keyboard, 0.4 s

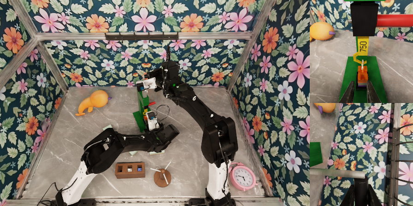R -32 576 655, -57 33 75, -13 -94 31, 19. L -40 789 525, -36 25 90, 93 0 37, 20. Camera 885, -1 77 64, 100 1 0

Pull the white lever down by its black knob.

R> d17 f4 s42 i1 x7 L> x1
